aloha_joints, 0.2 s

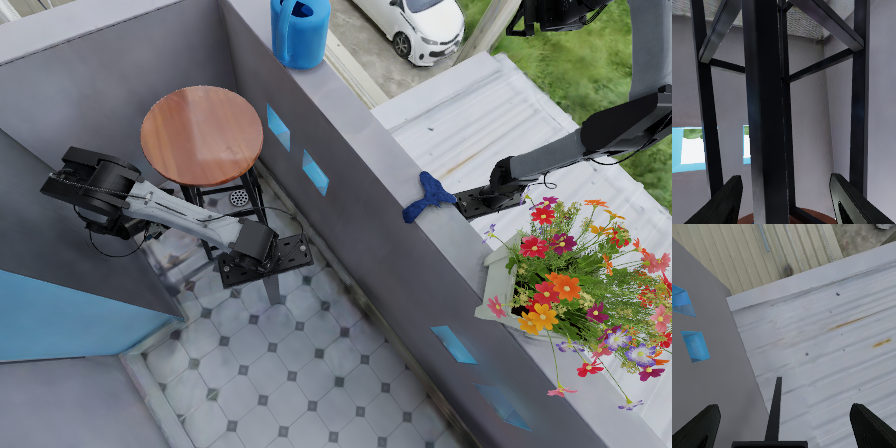R joints -12 77 97 -84 -5 -11, 273 -353 302, 46 -1 -89, -1 -100 0, 92. L joints 57 162 88 -42 54 -57, 290 503 -174, 54 -66 -53, 79 61 3, 64. Camera -194 317 777, 28 -23 -93, -31 -94 14
[0.990, 2.823, 1.531, -0.732, 0.945, -0.991, 0.69, -0.217, 1.341, 1.697, -1.463, -0.093, -0.185, 1.00]

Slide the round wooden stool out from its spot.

[0.988, 2.840, 1.517, -0.734, 0.946, -1.010, 0.70, -0.217, 1.341, 1.697, -1.463, -0.093, -0.185, 1.00]
